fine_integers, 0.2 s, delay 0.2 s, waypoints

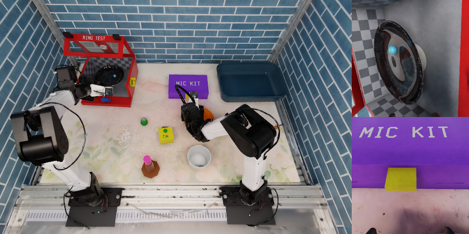R 417 -95 43, 89 1 -46, 1 -100 0, 56. L 476 353 128, 74 -19 -64, -63 13 -77, 31. Camera -118 -8 833, 51 -1 -86, -1 -100 1
41666,-9478,4287,-26764,-103,-16269,5636,47600,35263,12819,-15419,19220,-9209,3065

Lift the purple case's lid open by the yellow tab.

43105,-8327,6110,-26027,232,-17397,5663,48554,35958,10248,-15240,19411,-8860,3018
